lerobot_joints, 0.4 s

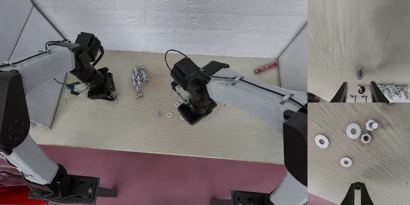R joints 42 109 75 -57 -1 1, 253 -83 35, -1 0 -100, 65 -76 -1, 11. L joints -9 105 67 -49 20 -106, 319 205 33, 1 -34 -94, 99 11 -3, 38. Camera -4 1 703, 41 7 -91, 9 -100 -4
{"right_j1.pos": 41.6, "right_j2.pos": 109.0, "right_j3.pos": 75.3, "right_j4.pos": -56.8, "right_j5.pos": -0.6, "right_j6.pos": 1.2, "right_grip.pos": 12, "left_j1.pos": -8.6, "left_j2.pos": 104.6, "left_j3.pos": 66.8, "left_j4.pos": -48.6, "left_j5.pos": 19.5, "left_j6.pos": -105.8, "left_grip.pos": 41}

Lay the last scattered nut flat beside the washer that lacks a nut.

{"right_j1.pos": 41.2, "right_j2.pos": 110.5, "right_j3.pos": 74.7, "right_j4.pos": -54.4, "right_j5.pos": -0.3, "right_j6.pos": 0.4, "right_grip.pos": 7, "left_j1.pos": -7.9, "left_j2.pos": 105.4, "left_j3.pos": 65.5, "left_j4.pos": -45.8, "left_j5.pos": 19.9, "left_j6.pos": -104.8, "left_grip.pos": 40}
